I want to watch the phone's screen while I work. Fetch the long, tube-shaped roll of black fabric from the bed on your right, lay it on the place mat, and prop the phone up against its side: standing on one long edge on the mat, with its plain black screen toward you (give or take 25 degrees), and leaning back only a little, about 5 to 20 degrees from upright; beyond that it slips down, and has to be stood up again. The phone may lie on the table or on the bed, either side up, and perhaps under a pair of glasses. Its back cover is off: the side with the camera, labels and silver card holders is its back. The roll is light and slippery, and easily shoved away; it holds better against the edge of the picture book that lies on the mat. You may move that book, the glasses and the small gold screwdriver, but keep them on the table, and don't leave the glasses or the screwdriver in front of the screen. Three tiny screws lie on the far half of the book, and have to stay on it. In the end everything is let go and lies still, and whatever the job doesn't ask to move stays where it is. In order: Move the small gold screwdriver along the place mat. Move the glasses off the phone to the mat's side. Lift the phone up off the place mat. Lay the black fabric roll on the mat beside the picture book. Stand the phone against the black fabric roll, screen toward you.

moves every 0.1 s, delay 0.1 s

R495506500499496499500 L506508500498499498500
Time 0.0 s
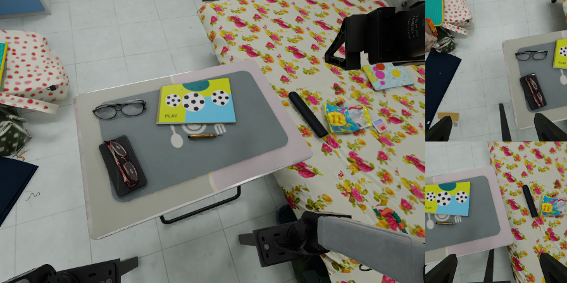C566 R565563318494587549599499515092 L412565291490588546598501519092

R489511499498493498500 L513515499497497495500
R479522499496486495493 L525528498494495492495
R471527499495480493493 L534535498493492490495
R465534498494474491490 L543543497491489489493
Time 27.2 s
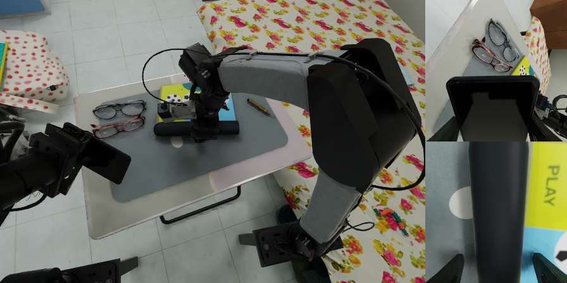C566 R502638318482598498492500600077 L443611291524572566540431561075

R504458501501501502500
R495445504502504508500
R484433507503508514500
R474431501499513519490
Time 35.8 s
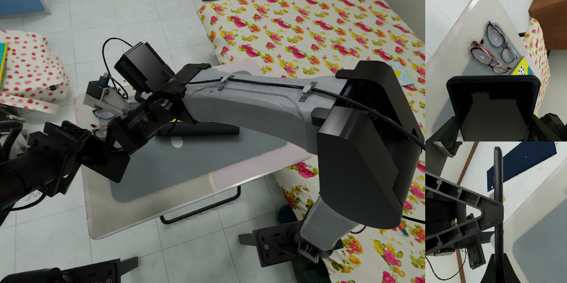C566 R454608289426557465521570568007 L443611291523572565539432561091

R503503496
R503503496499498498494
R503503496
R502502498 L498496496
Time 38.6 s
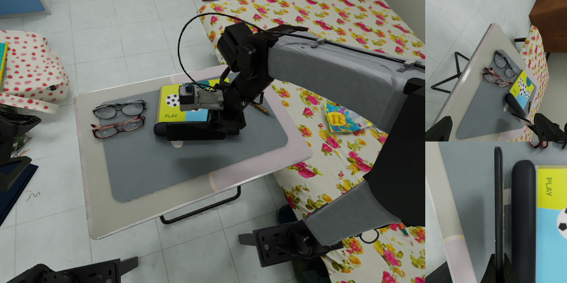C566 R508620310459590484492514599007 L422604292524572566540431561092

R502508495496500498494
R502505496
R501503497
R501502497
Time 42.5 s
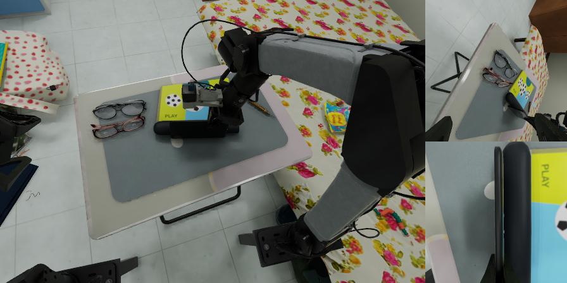C566 R509626316459589481492517598008 L421604292524572566540431561092

R500504504
R500504505
R500504505
R500504505
R501504504
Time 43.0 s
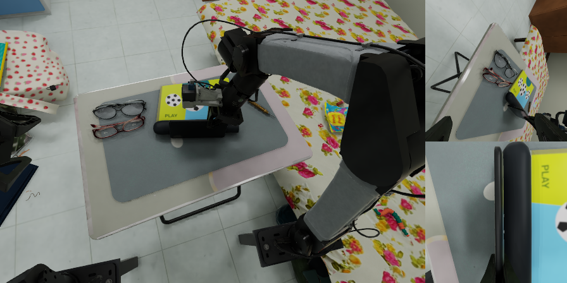C566 R509627316458589480492518598008 L421604292524572566540431561092

R501504504
R501503504
R502503503
R502503503
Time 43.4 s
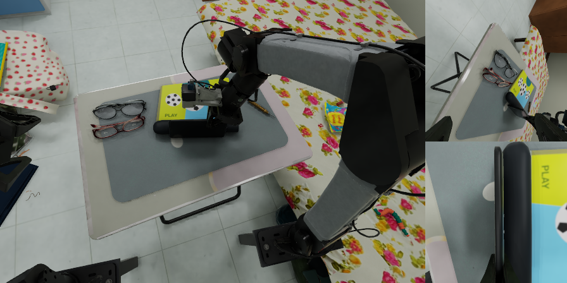C566 R509627316458589480492518598008 L421604292524572566540431561092

R502502503
R502502502
R502501502
R502501501
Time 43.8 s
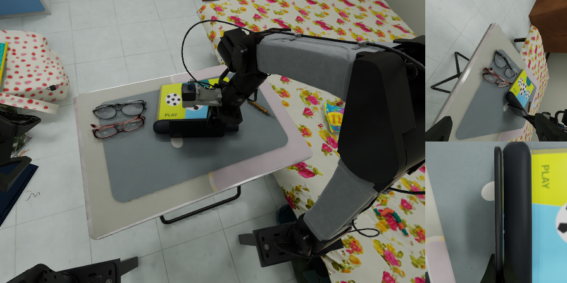C566 R509628317458589481491517598008 L421604292524572566540431561092

R502501501
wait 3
R501501500500500499540
R501501500500500499540
R501501497499500499531
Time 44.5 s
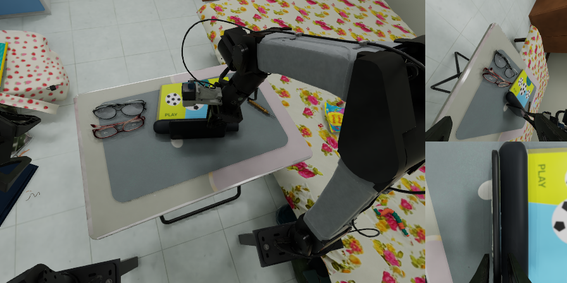C566 R510627319459590484492514599045 L421604292524572566540431561092

R499502492497499500507
R499502492497499500500
R499502492497500500500
R499502493497500500500
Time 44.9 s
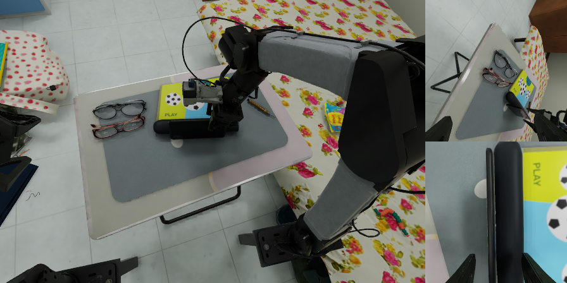C566 R510627319459590484492514599052 L421604292524572566540431561092

R500502494
R500498495
R500494496
R500486499
R499478503
R501468509502500502500
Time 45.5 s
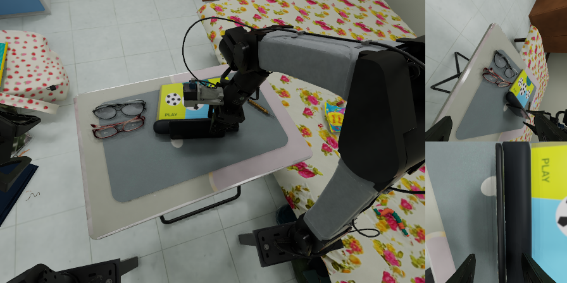C566 R511626317461590480493519598052 L421604292524572566540431561092

R504463512503500503500
R511460514504499503500
R517458515505499503500
R520459515506499504500
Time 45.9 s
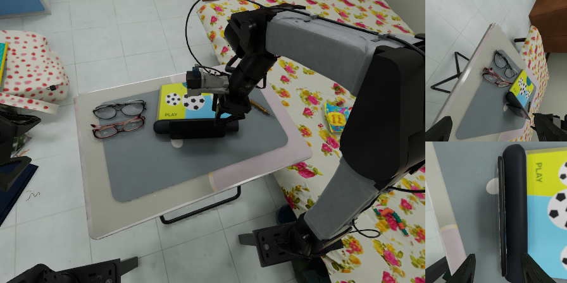C566 R514616318462589477494523597052 L421604292524572566540431561092

R520461514507498504500
R516466511507498504500
R512470509507497504500
R506477506507498503500
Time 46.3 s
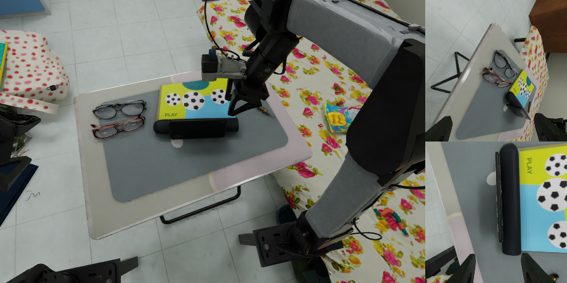C566 R521609321461589477494523597052 L421604292524572566540431561092

R502481506507498503500
R500484504506498503500
R500484504506499503500
R500485503505499502500
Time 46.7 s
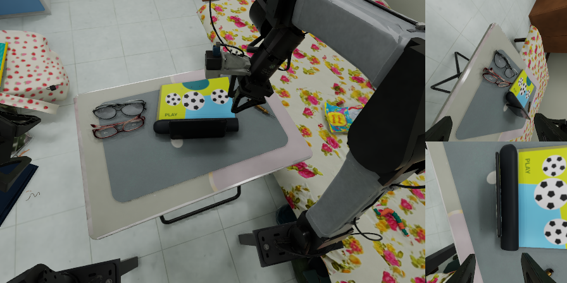C566 R521608322461589478493521597052 L421604292524572566540431561092

R500485503505500502500
R500487502505500502500
R500490501504500502500
R500495501
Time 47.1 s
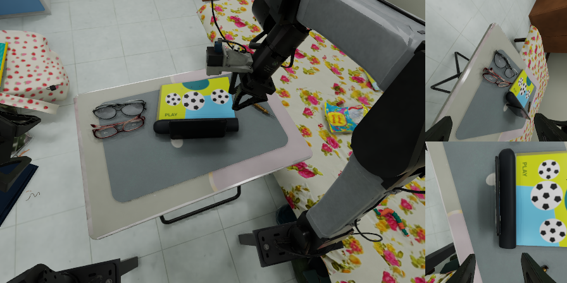C566 R522605322459589481492517598052 L421604292524572566540431561092

hold
hold
hold
hold
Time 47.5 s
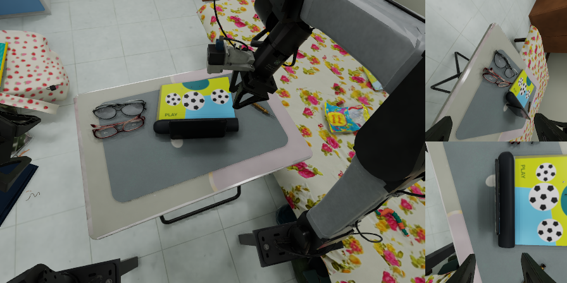C566 R522604322459589482492516598052 L421604292524572566540431561092

hold
hold
hold
hold
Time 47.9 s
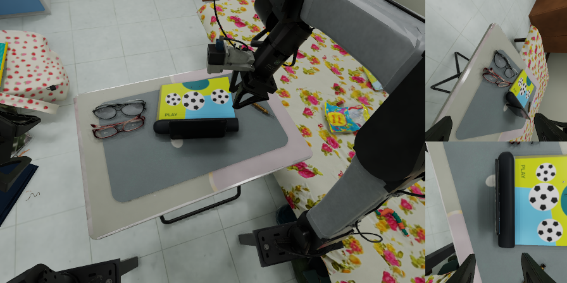C566 R522604322459589482492516598052 L421604292524572566540431561092

hold
hold
hold
hold
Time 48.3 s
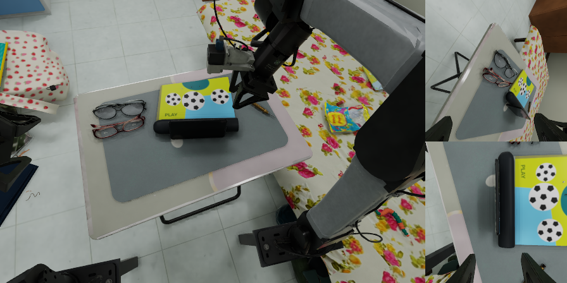C566 R522604322459589482492516598052 L421604292524572566540431561092

hold
hold
hold
hold
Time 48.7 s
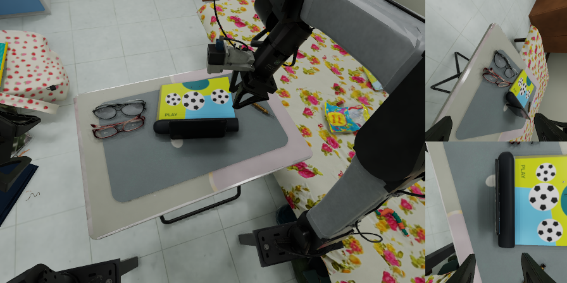C566 R522604322459589482492516598052 L421604292524572566540431561092

done
